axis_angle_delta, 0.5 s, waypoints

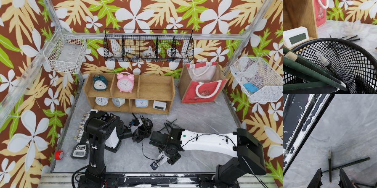R 112 -49 58, 1 -2 -100, 79 61 0, 30. L 282 66 47, 34 -92 -19, -94 -35 1, 83. Camera -124 97 872, 64 -1 -77, 0 -100 1

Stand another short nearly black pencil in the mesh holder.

right position: -0.3 -0.3 -5.4; rotation: 0.18 0.19 0.96 1.3; gripper: 2.5
left position: 0.0 0.0 0.0; gripper: 7.8
